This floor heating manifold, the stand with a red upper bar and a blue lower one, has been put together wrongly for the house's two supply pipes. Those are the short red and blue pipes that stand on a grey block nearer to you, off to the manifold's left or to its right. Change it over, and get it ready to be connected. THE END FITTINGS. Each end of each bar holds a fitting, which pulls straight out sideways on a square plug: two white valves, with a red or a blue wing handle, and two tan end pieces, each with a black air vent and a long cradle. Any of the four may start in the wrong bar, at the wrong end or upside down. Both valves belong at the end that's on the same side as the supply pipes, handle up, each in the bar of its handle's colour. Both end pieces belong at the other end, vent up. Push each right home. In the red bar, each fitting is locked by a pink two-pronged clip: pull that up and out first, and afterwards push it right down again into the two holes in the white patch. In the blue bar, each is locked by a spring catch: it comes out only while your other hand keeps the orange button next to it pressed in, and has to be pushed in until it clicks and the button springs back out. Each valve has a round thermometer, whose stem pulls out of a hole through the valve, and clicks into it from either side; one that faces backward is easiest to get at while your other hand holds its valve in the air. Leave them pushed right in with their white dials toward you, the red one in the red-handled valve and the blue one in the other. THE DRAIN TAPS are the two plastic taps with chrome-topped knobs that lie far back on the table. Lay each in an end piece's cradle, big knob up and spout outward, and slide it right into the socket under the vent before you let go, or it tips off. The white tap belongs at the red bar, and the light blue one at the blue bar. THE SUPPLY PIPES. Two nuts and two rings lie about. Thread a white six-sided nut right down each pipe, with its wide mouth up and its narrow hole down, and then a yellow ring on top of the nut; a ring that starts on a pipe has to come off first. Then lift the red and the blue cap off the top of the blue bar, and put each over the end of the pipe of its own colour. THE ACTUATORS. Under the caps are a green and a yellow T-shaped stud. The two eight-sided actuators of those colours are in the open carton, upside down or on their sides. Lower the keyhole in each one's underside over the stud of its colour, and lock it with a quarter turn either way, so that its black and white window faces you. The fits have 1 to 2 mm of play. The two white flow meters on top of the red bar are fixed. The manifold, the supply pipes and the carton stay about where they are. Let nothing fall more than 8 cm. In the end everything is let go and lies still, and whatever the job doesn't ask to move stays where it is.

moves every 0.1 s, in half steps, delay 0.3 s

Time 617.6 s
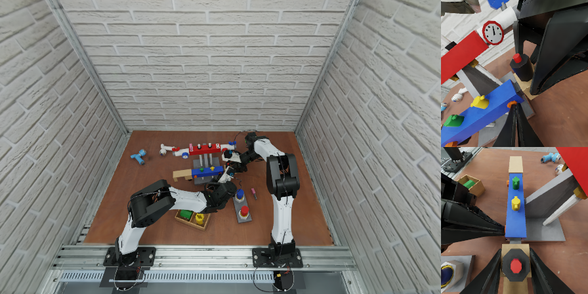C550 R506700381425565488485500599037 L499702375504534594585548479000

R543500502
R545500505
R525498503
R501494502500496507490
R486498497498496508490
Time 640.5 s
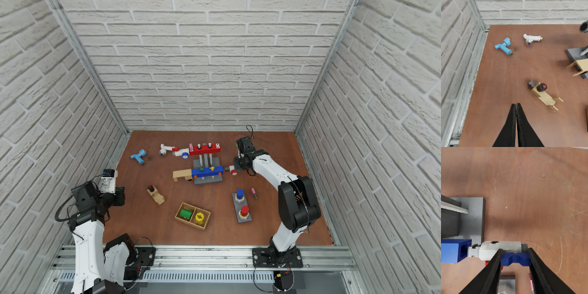C550 R524695385492587549599501514038 L390683346501564577600501499000

R480506498
R482506497
R488506500
R498502504
R500502504
R500502504
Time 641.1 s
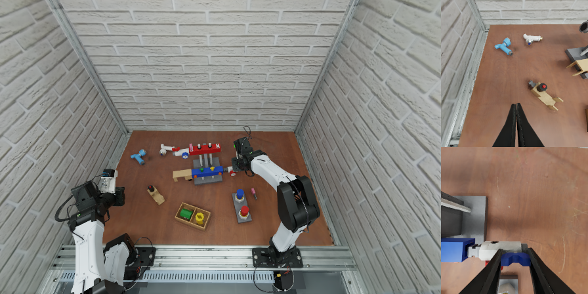C550 R522696385492587549599501515038 L390683346501564577600501499000

R500502504
R500500504
R500498504
R500494504
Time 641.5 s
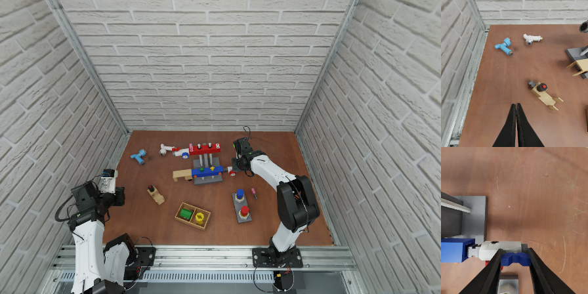C550 R522696385492587548599501515038 L390683346501564577600501499000

R500494504
R500494504
hold
hold
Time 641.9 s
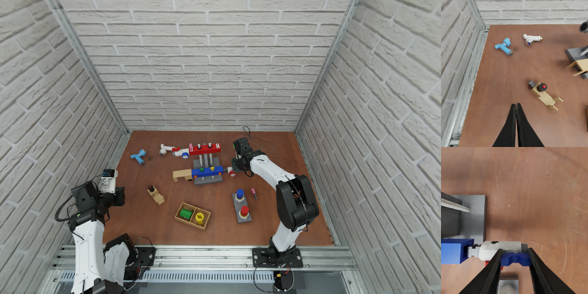C550 R522696385492587548599501515038 L390683346501564577600501499000

hold
hold
hold
R496502498
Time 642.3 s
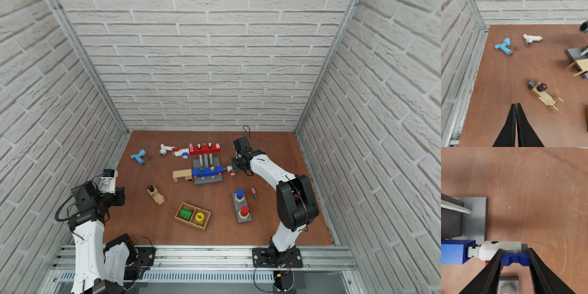C550 R522696385492587549599501515038 L390683346501564577600501499000

R492500495500502500490
R488500496
R485500495
R486500497
R492500498
R495500499
R495500499
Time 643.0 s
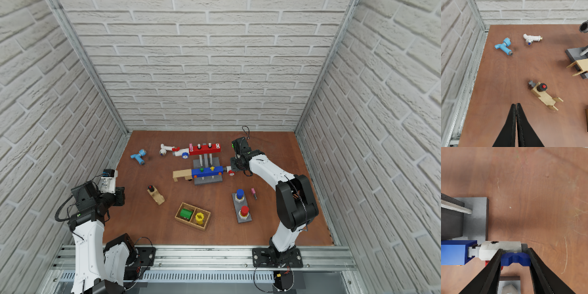C550 R521696385493587549599501514038 L390683346501564577600501499000

R495500499
R495500499
R495500499
R496500500
R496500500
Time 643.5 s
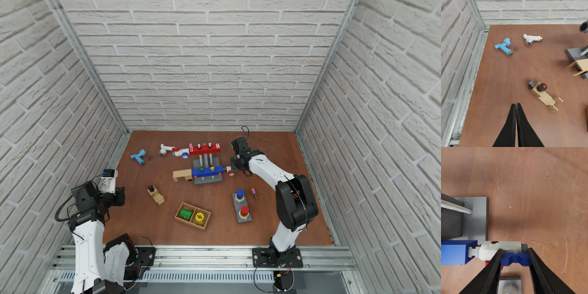C550 R521696385493587549599500513038 L390683346501564577600501499000

R496502500
R496500500
R496500500
R496500500
R487500498
R478502499
R473502498
R468504498
R464504498500498504490
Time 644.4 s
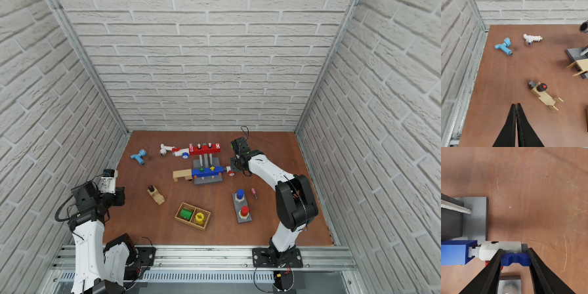C550 R520695385495587549599499512038 L390683346501564577600501499000

R457506498500494507490
R458508500499494510490
R459508502498492513490
R459510502498492513490
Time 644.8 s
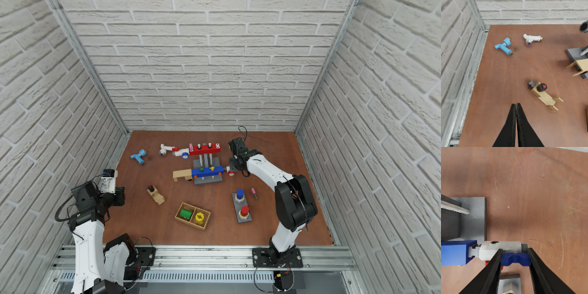C550 R520695384499587550599495510038 L390683346501564577600501499000

R459510502498492513490
R459510502499492514490
R459510502499492514490
R459510502499492514490
R459510502499492514490
R459510502499492514490
R459510502499492514490
R459510502499492514490
R459510502499492514490
R459510502499492514490
R500500500500500500490
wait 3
R505502504500494507490
R514504508500490512490
R522506513500486516490
R529508513500484516490
R533504508501490509490
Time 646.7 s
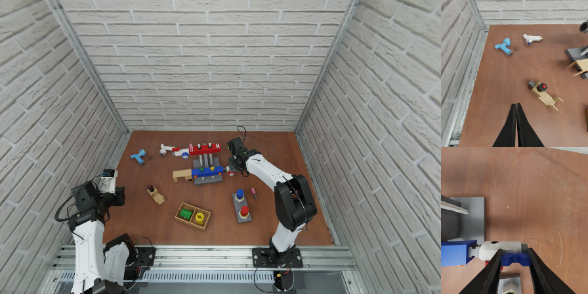C550 R519695384498587550599496512038 L390683346501564577600501499000

R530498503504496502490
R528496500503500498490
R527498495501502495490
R526496493
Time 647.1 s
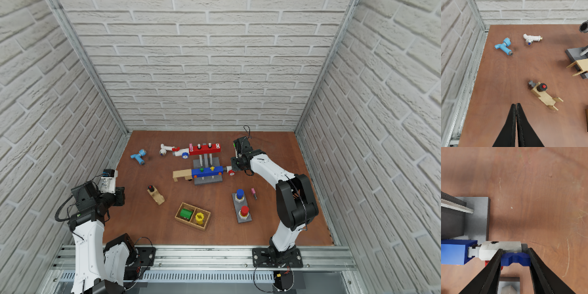C550 R521696386489587548599503516038 L390683346501564577600501499000

R526496493
R526496493
R525496494
R524496493
R522496494
R516494492
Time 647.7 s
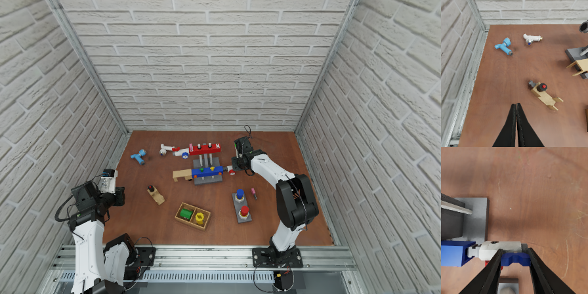C550 R522697386489587549599503516038 L390683346501564577600501499000

R511492495
R505494497
R503500498
R503504498
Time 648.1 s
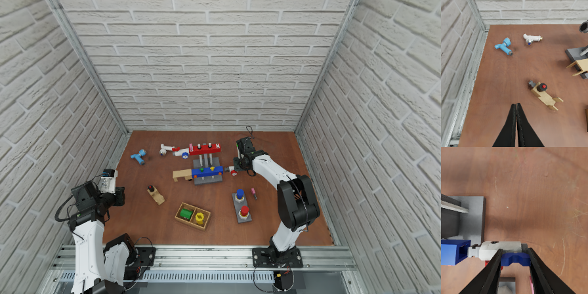C550 R524696386490587549599502516038 L390683346501564577600501499000

R502506496
R493504497
R486504497498502501490
R479502496
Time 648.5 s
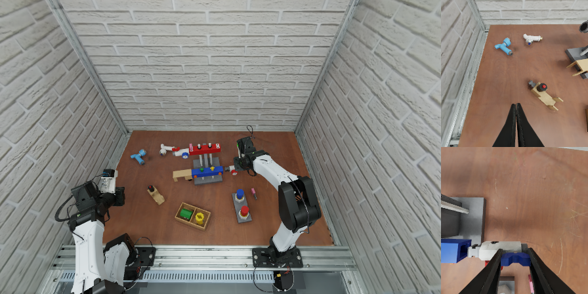C550 R524696386491586549599501516038 L390683346501564577600501499000

R477502497
R476502498
R479502501
R485502502
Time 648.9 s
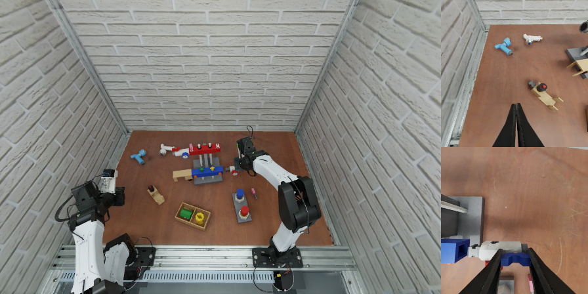C550 R524696385492587549599501515038 L390683346501564577600501499000

R488502503
R488502503
R486502504
R488502503
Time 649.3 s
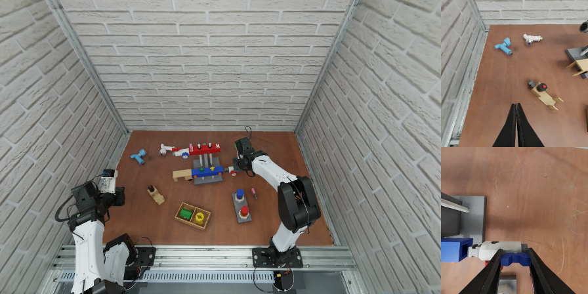C550 R523696385492587549599501515038 L390683346501564577600501499000

R491502505
R496502505
R499500505
R498500504
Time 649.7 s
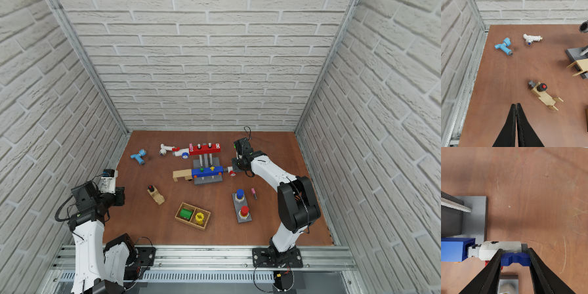C550 R522696384491587549599502515038 L390683346501564577600501499000

hold
hold
hold
hold
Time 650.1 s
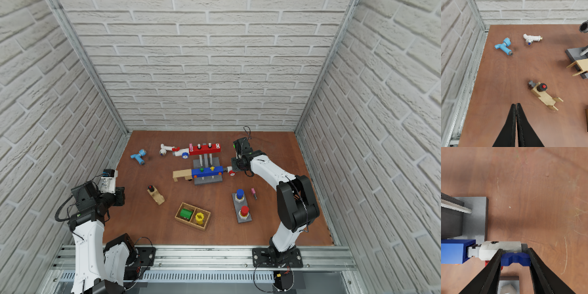C550 R522696385491587549599502514038 L390683346501564577600501499000

R497498499
R493498497501500497490
R489498497
R486500497
R492502498
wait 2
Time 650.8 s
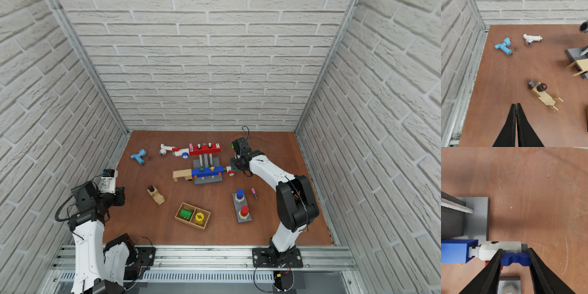C550 R520696385492586549599501515038 L390683346501564577600501499000

hold
hold
R495500499
R486500497
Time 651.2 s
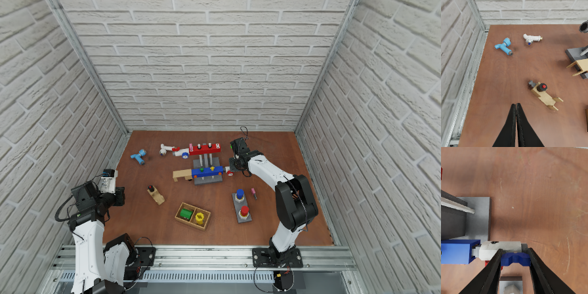C550 R519696385492587549599501515038 L390683346501564577600501499000

R479500496
R476502496
R475502497
R468504498
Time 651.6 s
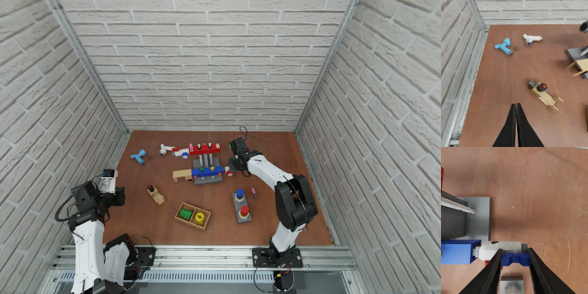C550 R518696384493587549599500514038 L390683346501564577600501499000

R471504499500498507490
R471506499500496507490
R472506500501496509490
R472506500501494509490
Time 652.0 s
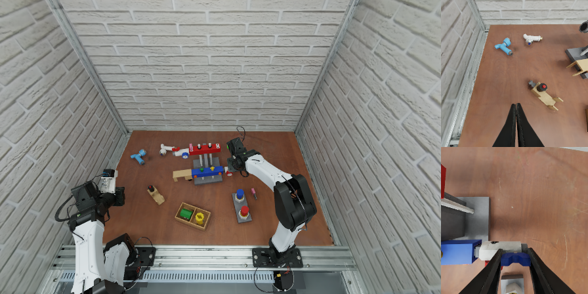C550 R518695384497587550599496512038 L390683346501564577600501499000

R472506500501494509490
R472506500501494509490
R472506500501494509490
R475506501500494507490
R491504501
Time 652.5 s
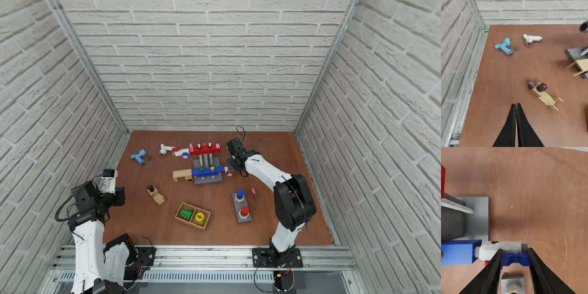C550 R517695384497587550599497512038 L390683346501564577600501499000

R494504501
R494504501
R494504501
R494504501
R494504501
R494504501
R494504501
R494504501
R494504501
R494504501
R494504501500498504518
R494504501500498504518
R494504501500498504517
R509502495
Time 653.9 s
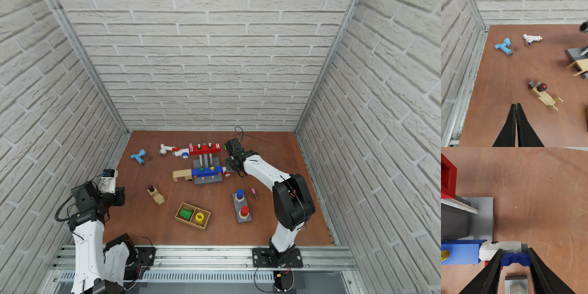C550 R515695384495586550599498513038 L390683346501564577600501499000

R509502492
R509504492
R509504492
R509502492
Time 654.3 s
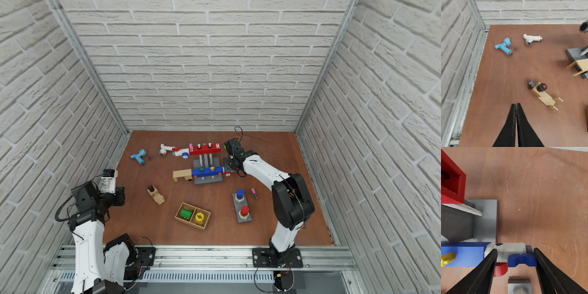C550 R513695385492586551599501514055 L390683346501564577600501499000

R512486481495500496500
R515470467494502494500
R519452451491502494500
R525432441493502492500
R519424439501502471500
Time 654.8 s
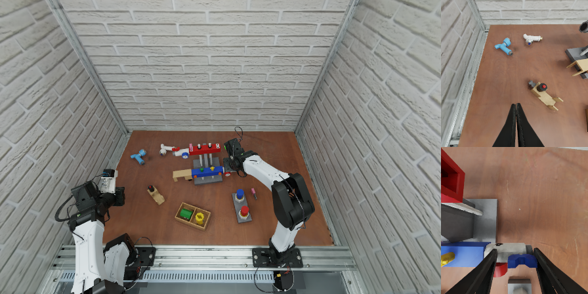C550 R513696384491586550599501515055 L390683346501564577600501499000

R514420442510502452500
R504430453529498424500
R515440463545500405500
R517460478563498403500
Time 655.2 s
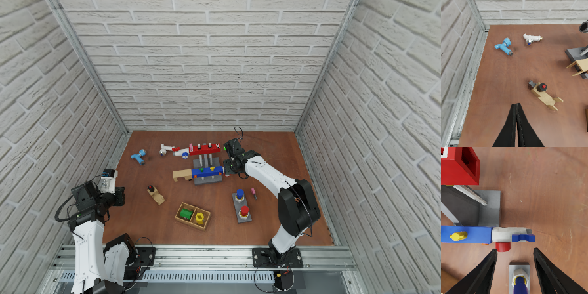C550 R510688375493588547598497519055 L390683346501564577600501499000

R515474493576496410500
R515506505582496420500
R506514517588494433500
R504506526586498445500
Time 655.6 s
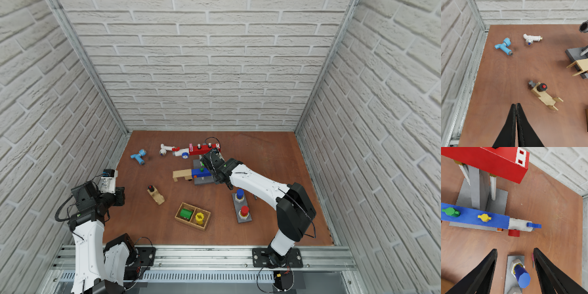C550 R503686367516573566587458525055 L390683346501564577600501499000

R501492529581504456500
R509496523556504461500
R518512510531504462500
R521500504518508472500
